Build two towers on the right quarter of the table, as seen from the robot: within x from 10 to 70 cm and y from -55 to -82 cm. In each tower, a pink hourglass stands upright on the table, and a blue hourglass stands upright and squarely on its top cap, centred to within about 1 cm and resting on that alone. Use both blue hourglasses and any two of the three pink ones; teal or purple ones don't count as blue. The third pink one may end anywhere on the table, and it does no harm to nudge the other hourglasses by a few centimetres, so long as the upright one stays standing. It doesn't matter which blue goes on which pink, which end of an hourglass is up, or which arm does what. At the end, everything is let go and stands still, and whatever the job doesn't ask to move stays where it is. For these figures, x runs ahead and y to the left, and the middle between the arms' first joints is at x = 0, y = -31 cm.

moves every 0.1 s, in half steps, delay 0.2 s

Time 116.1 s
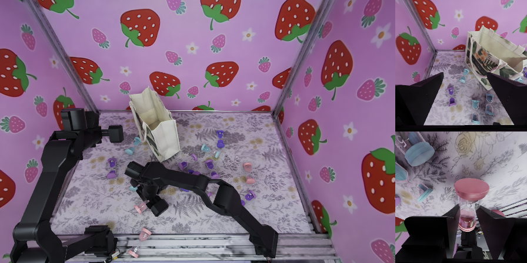C551 R449703318469594486569512429025 L412641369498560580600500503087

R614432527535486516490
R622444531535488512490
R625452532538490508490
R628462535539492506490
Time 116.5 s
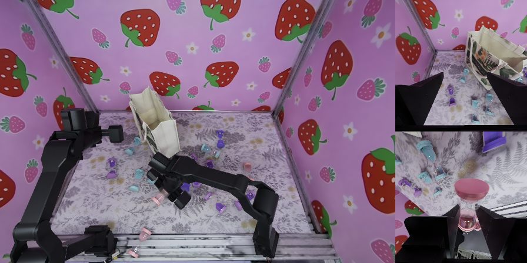C551 R471687323460592502573533441025 L412641369498560580600500503087

R630468538540496503490
R632476544538502498490
R631482547536506494490
R632490550537512490490
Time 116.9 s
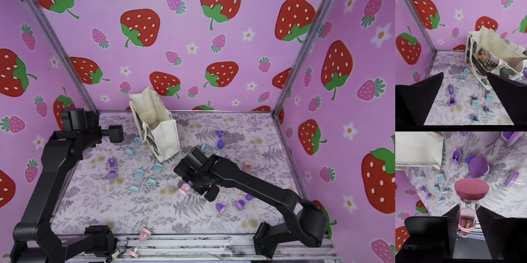C551 R493680330456587520574549454025 L412641369498560580600500503087

R630494551535516486490
R631502553534520482490
R633506557530522479490
R631510557529524475490
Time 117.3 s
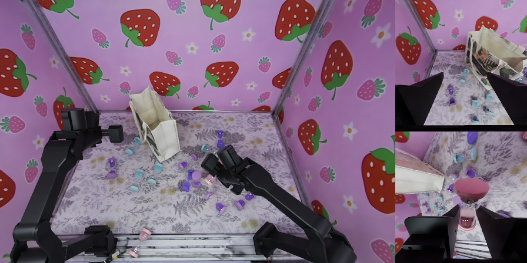C551 R523677341465581547575554462025 L412641369498560580600500503087

R629510558527524472490
R627514559526524468490
R629518558523524467490
R627518559522522463490
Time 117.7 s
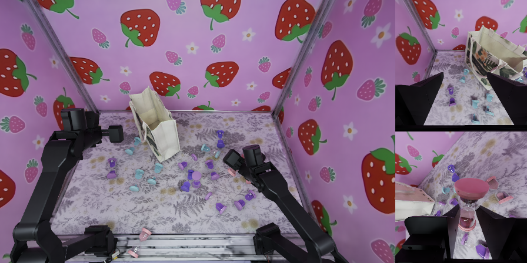C551 R549679353488574567578548460025 L412641369498560580600500503087

R626520561521520461490
R626522561520520458490
R627524559517518457490
R623532559514516454490
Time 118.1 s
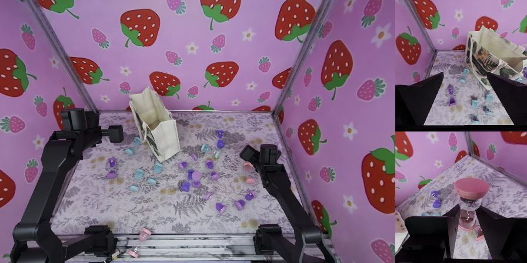C551 R575683365517562577582534455025 L412641369498560580600500503087

R621538559513516452490
R597542549510512455490
R578546538506510461490
R542542520502506473490
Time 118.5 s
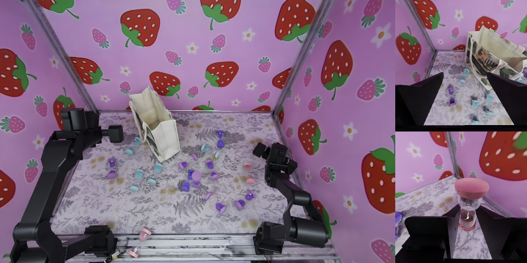C551 R599690377542545579584512448025 L412641369498560580600500503087

R519534510502502484490
R503518503
R502506499
hold
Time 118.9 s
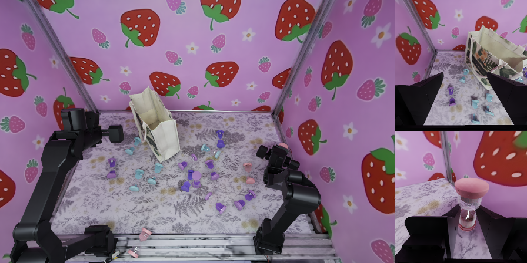C551 R607698381551535578584499445024 L412641369498560580600500503087

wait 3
R498510501501502504490
R496518501504502505490
R496522501
R498520501
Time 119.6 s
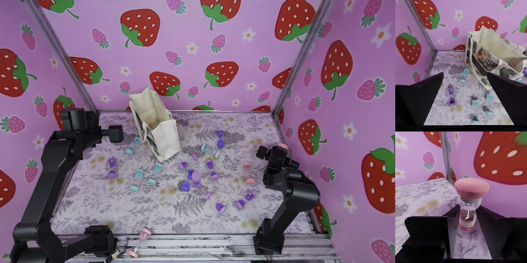C551 R607700381551535578584500445024 L412641369498560580600500503087

R498516501
R500514500
R500510500
R500508500
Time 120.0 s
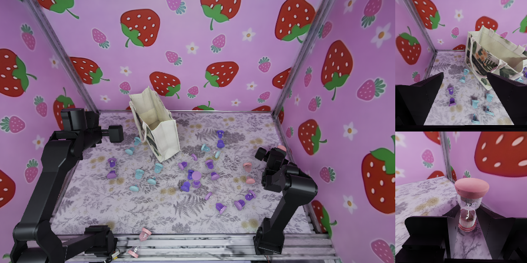C551 R606703381551535578583501445024 L412641369498560580600500503087

R498506501
R499504498
R501502497501500502532
R500502500501500502532
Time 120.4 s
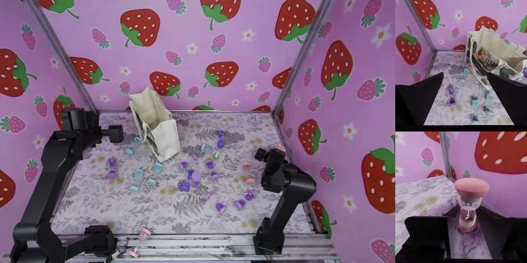C551 R606705381551535578583501445024 L412641369498560580600500503087

R500502500500500500529
R500500500500500500508
hold
hold
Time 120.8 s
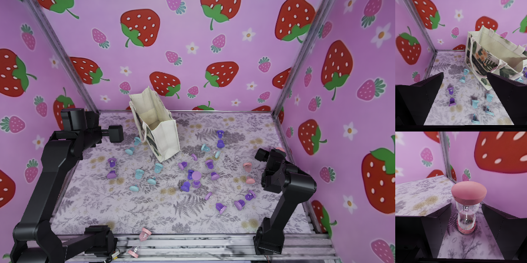C551 R607705381552535578583502445057 L412641369498560580600500503087

hold
R493496488494500502500
R485492478490498502500
R468486459473492507500
R456476444459486510500
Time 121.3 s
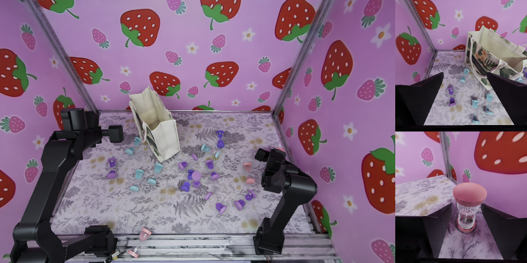C551 R606704380551537578583501445056 L412641369498560580600500503087

R446476442439482516500
R443474450429478518500
R439468460426474521500
R431470463427472523500
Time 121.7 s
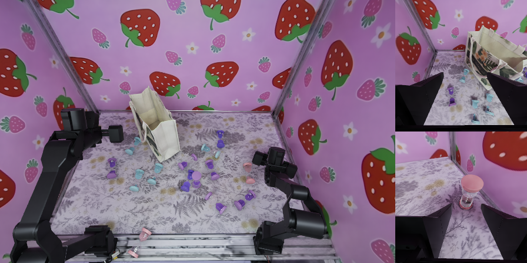C551 R597700370540564566589492454056 L412641369498560580600500503087

R426470467427470523500
R421474469427470523500
R418478473427470523500
R418480477429472522500
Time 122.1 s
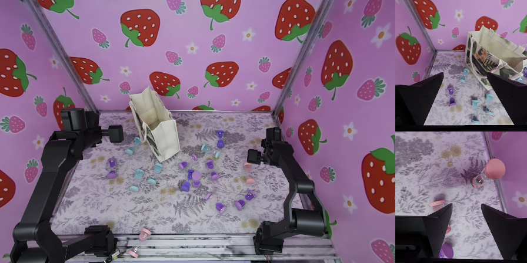C551 R583694363518594529597488478056 L412641369498560580600500503087

R432496482438478516500
R446510485447484513500
R470520490464492508500
R487520494481496506500
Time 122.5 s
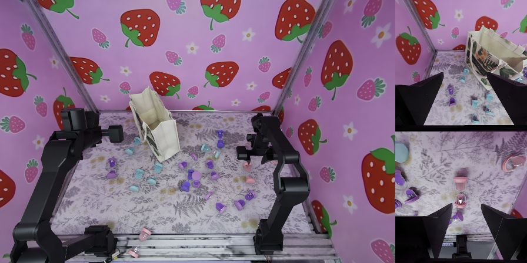C551 R568691358504599486600496500056 L412641369498560580600500503087

R497512497493498503500
hold
hold
hold
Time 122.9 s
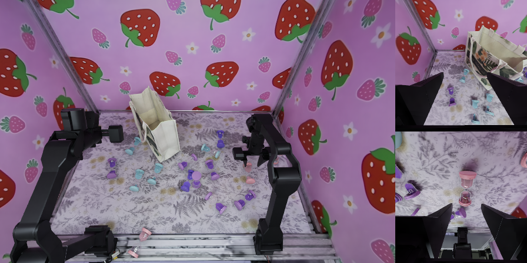C551 R566695358501596473600499502056 L412641369498560580600500503087

R500516500498502501500
R501534497496504500500
R501558493489506500500
R503572492485506500500
R501566493489504500500
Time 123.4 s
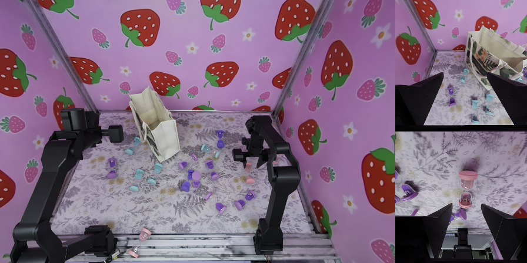C551 R566699357501596471600500501056 L412641369498560580600500503087

R501554493
R499536498
R501528497
R500514500
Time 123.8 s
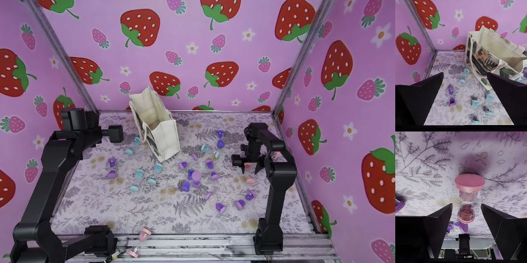C551 R566711356500594466600500499056 L412641369498560580600500503087

R499506498
hold
hold
hold
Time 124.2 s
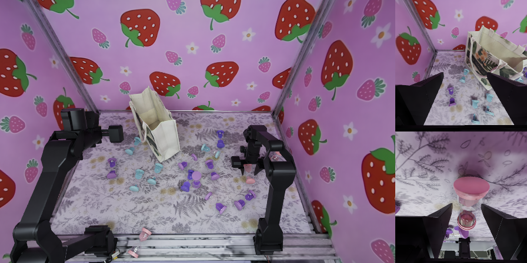C551 R566714356500594466600500499056 L412641369498560580600500503087

hold
R500500500500500500460
R499500498500500500460
R500500500500500500460
R501500502500500500472
R501498502500500500472
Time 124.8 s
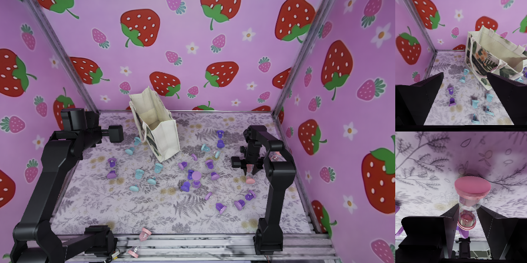C551 R566714356500594465600500499029 L412641369498560580600500503087

R500498500500500500472
R501486502506500500490
R502472506513500499490
R506452521539500495490
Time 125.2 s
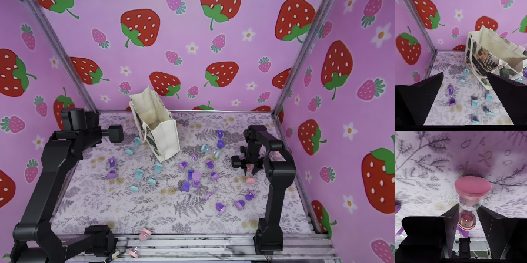C551 R566713356500594466600500499029 L412641369498560580600500503087

R512440534559500491490
R518448551579502488490
R520464561587504485490
R521474567590506483490
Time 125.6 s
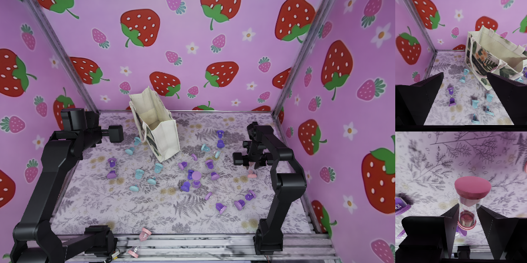C551 R568704361503600496600497498029 L412641369498560580600500503087

R518474571590510483490
R513478570590512488490
R510482569589512490490
R508494557582512495490
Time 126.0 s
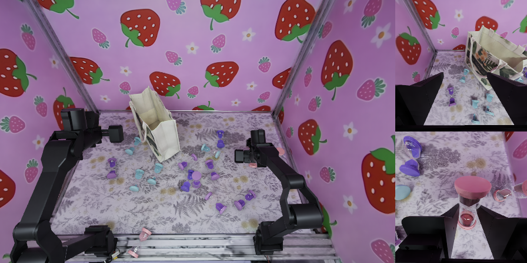C551 R571698374515583554599490489029 L412641369498560580600500503087

R506508547575512500490
R502522525550508501490
R502522510529504501490
R501516504509502501490
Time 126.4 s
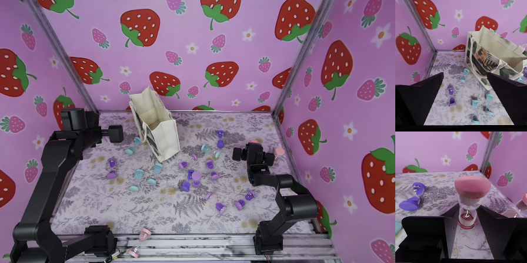C551 R572698385523542588597496477029 L412641369498560580600500503087

R501506502
hold
hold
hold
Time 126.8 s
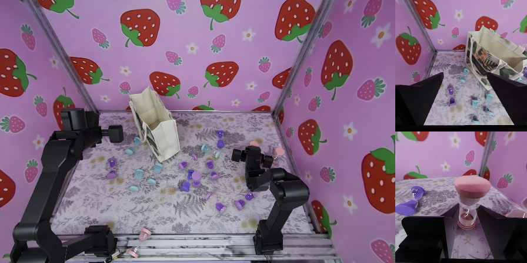C551 R573701386524536590597499475029 L412641369498560580600500503087

R499508498
R497518497
R495518498
R497518499
R500514500
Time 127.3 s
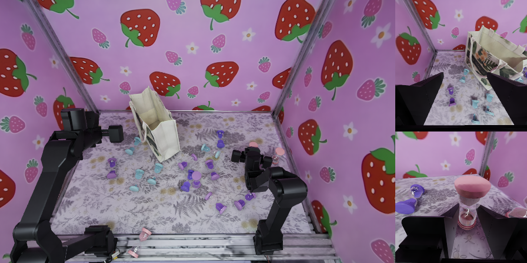C551 R572703386524536590597499475029 L412641369498560580600500503087

R500514500
R499512498
R499508498
R500504500
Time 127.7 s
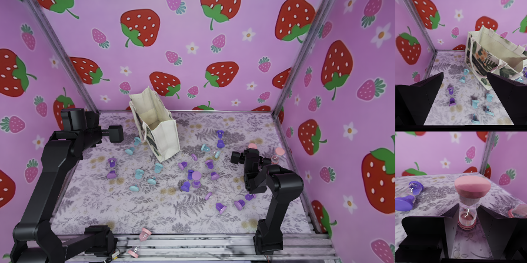C551 R572706386524536590597499475029 L412641369498560580600500503087

R500504500
R500502500502500499528
R500502500500500500528
R501504497500500500526
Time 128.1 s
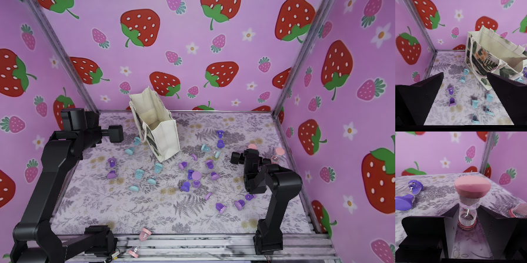C551 R572707386524535591597499475029 L412641369498560580600500503087

R499502498500500500505
hold
hold
hold
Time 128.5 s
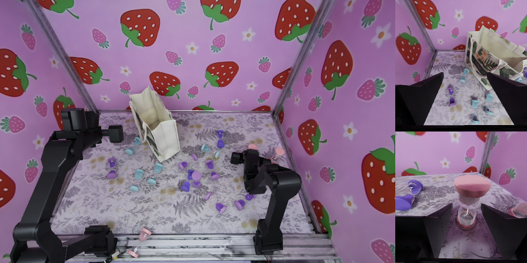C551 R572707386524535591597499475056 L412641369498560580600500503087

hold
R496496484497498499500
R492490469495496498500
R477476442487484479500
R464464426481472463500
R459464437476460445500
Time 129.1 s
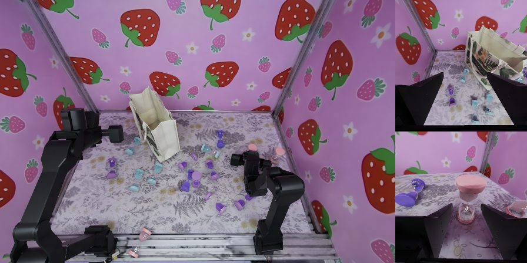C551 R571705381522537590597496478056 L412641369498560580600500503087

R460470454472454436500
R462472476472450429500
R461476490474448429500
R463478504477448432500
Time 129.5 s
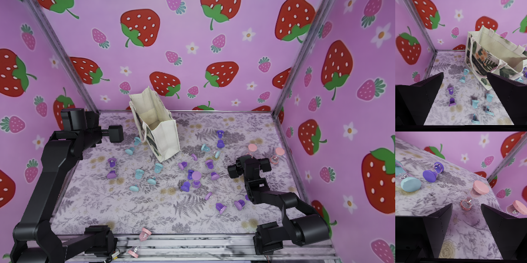C551 R563698370513546588590457509056 L412641369498560580600500503087

R463482510477448432500
R465484520475446432500
R464486529475444432500
R466490538474444435500
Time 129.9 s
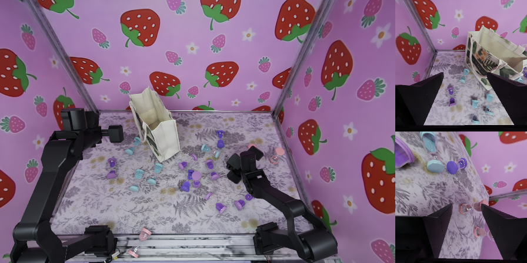C551 R556694371506556582551427546056 L412641369498560580600500503087

R464492545472442436500
R464494551471440438500
R464494555472438440500
R464494560471436443500
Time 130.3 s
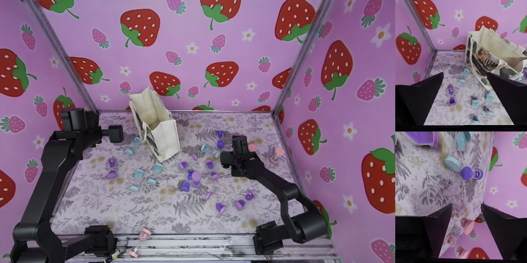C551 R549693378504570572492429570056 L412641369498560580600500503087

R464492562469436445500
R465490564469434450500
R466492565468432453500
R467494563467428455500
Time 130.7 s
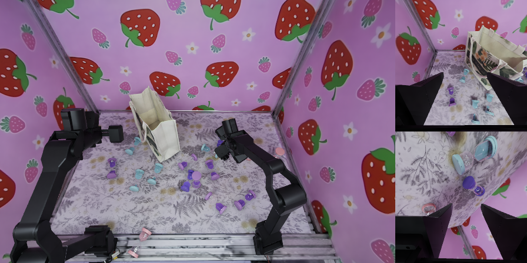C551 R542692390505582557438458566056 L412641369498560580600500503087

R467498563466426458500
R474506554469432465500
R477512546474440472500
R486520525482458481500
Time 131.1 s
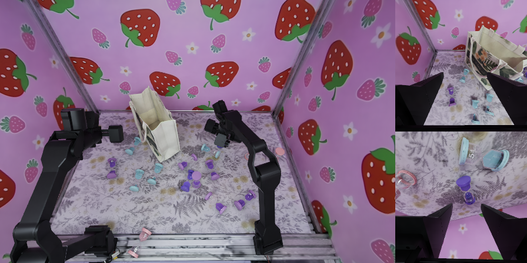C551 R535691403507592538405495531056 L412641369498560580600500503087

R496518512489474489500
R500512504494490496500
R499504503
hold
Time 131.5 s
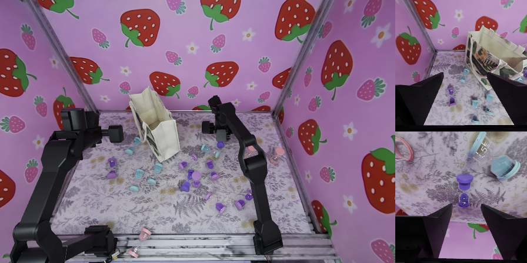C551 R533695408509595529400508505056 L412641369498560580600500503087

hold
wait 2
R503514507503500503500
R506532515504502505500
R509552522506500510500
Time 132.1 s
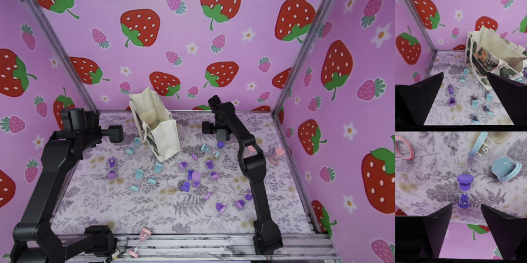C551 R533696408509595528400508504056 L412641369498560580600500503087

R509566522507500512500
R504564516506500509500
R501552508
R499536503
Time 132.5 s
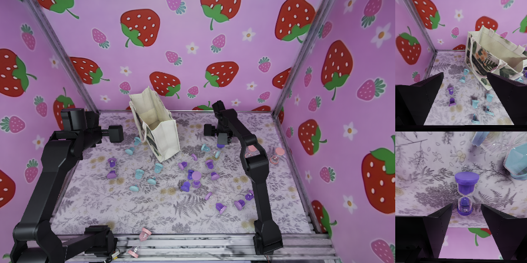C551 R535707412503595532400501505056 L412641369498560580600500503087

R501526504
R501512502
hold
hold
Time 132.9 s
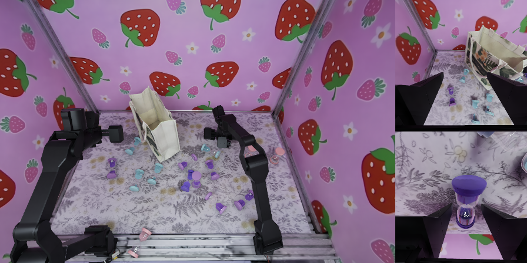C551 R535713412502594533400501505056 L412641369498560580600500503087

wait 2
R499500496
R501500493
R500498496500502500460
R499498498500502500460
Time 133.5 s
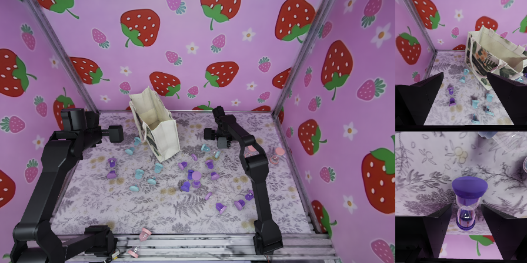C551 R535714412502595533400501505056 L412641369498560580600500503087

R500500500500500500460
R500500500500500500475
R500500500500500500475
R500500500500500500475
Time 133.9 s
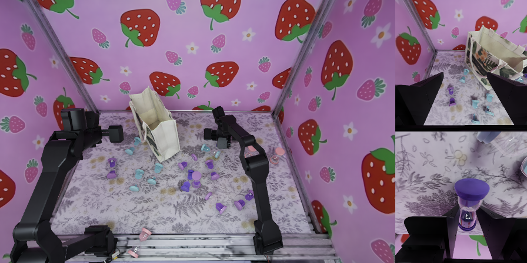C551 R535714411502595532400501506025 L412641369498560580600500503087

R499486498501500502490
R499474498503502503490
R510450494507516508490
R517432489512528513490
R535424484518550523490
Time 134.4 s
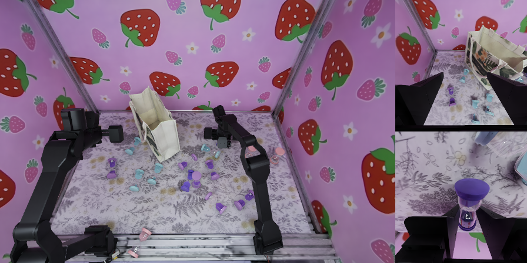C551 R535710411502594534400499507025 L412641369498560580600500503087

R546426480519566531490
R554438478519574537490
R558448477520576539490
R557454475523574540490
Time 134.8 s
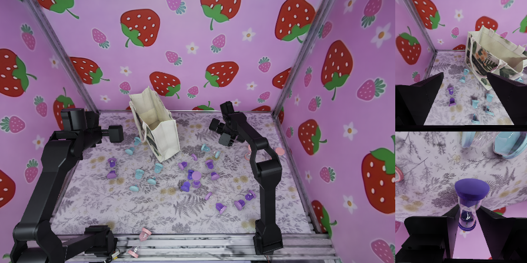C551 R542696408501590544411480542025 L412641369498560580600500503087

R557456475522574543490
R561458474524572544490
R562460473525570546490
R564460472526568548490
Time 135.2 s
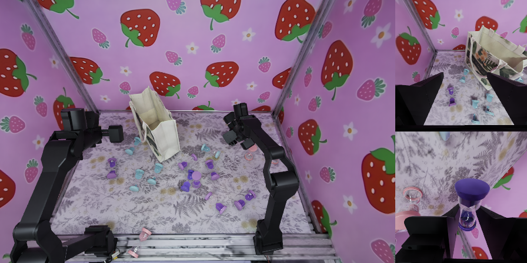C551 R554686403503582556452452573025 L412641369498560580600500503087

R563462470526568548490
R565464469528568549490
R567466469531564550490
R570468470533562551490
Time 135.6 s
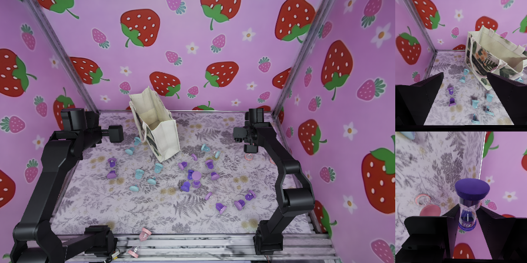C551 R567678397508573568509431572025 L412641369498560580600500503087

R567470469534562553490
R570478470534562553490
R570480470534560553490
R570486470537556554490
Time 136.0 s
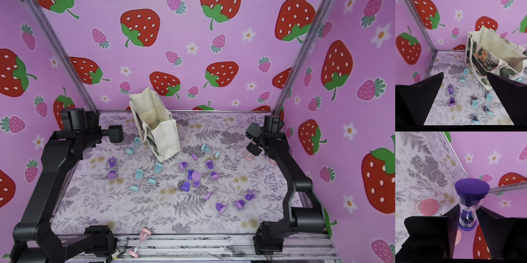C551 R581672391518561578561431540025 L412641369498560580600500503087

R570490470539556555490
R566500471542554556490
R565508474542552556490
R552520479539542549490
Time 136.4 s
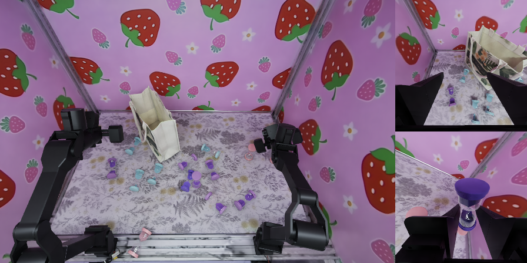C551 R595670385530549582590456493025 L412641369498560580600500503087

R543526483536534542490
R522528491525520529490
R511524496514512518490
R502514499505504507490
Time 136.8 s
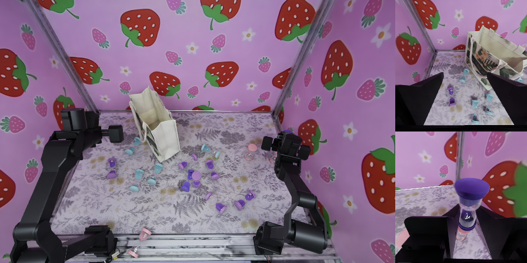C551 R605674381540538583591492460025 L412641369498560580600500503087

R502504499
hold
hold
hold
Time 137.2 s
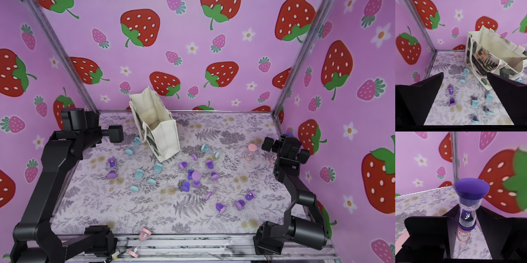C551 R606677381541537583590499457025 L412641369498560580600500503087

R501508502503502503490
R497518503504502505490
R497522503
R498520501
R500514500
R500512500
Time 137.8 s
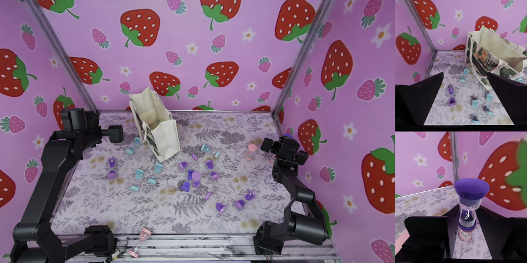C551 R605680381541537584590501456025 L412641369498560580600500503087

R500510500
R500510500
R500508500
hold
